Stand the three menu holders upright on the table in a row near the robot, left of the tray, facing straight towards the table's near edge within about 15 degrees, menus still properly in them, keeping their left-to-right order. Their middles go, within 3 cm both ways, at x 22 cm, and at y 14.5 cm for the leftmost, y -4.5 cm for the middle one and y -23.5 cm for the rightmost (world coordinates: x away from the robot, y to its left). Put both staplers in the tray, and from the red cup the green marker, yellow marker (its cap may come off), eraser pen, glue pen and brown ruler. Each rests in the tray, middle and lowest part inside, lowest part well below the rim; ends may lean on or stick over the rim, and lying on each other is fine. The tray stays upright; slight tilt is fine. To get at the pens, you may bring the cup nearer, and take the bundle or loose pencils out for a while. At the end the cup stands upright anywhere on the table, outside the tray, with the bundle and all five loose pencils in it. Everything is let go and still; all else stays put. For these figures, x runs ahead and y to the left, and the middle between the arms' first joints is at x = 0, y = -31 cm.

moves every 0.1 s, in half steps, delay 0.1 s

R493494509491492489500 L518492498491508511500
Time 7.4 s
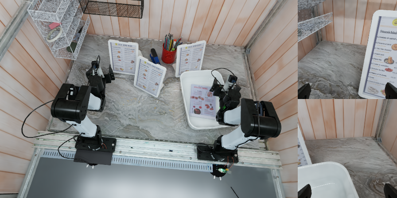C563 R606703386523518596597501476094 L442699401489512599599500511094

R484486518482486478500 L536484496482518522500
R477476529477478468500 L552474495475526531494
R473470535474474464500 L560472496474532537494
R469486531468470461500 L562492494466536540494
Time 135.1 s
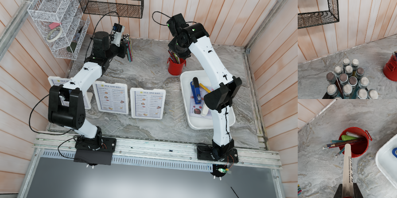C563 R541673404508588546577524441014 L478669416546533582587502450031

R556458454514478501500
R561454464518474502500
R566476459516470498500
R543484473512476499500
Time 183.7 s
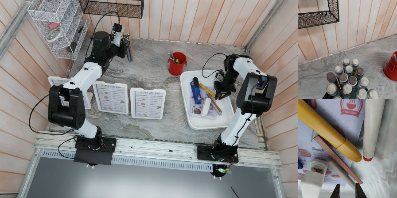C563 R599719364493596472600506496020 L478669416546533582587502450031

R502500496
hold
hold
hold
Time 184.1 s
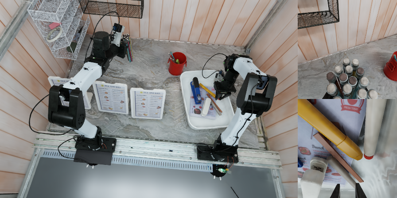C563 R599719363493596472600506496020 L477669416546533582587502450031

hold
R500470500
R500438500
R480420520505510493500
R462414538513522489500
R443434548515534486500
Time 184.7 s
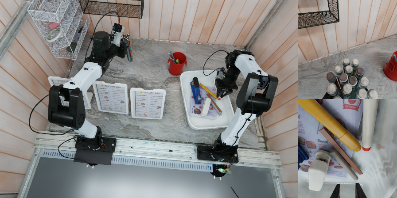C563 R599713365493596472600505494020 L477669416546533582587502450031

R431452553517540486500
R448468542515538488500
R448478546515542490500
R447482556517546492500
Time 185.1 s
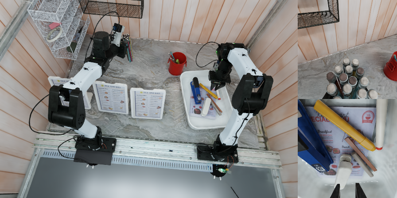C563 R589707372496598479598500481020 L477669416546533582587502450031

R453484555517540492500
R446484562521542494504
R443486568524544496500
R450486563522538498500
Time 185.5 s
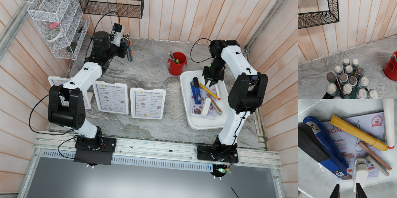C563 R581705378497599484593497465023 L477669416546533582587502450031

R447484570524540500500
R443484572522544502500
R451484565522540502500
R443484568523542506500
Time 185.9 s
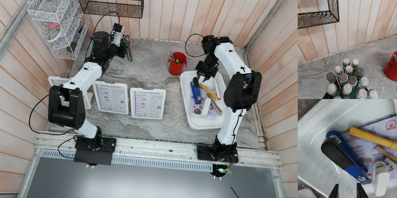C563 R573704386496600492586499449024 L477669416546533582587502450031

R439482571523544508500
R447482568523538506500
R441482572523540508500
R439482573523544510500
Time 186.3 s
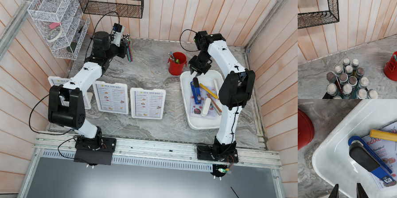C563 R564703394493600500575505434024 L477669416546533582587502450031

R449482568521538510500
R445482570521540512505
R445480572521540512505
R449480570521536512500
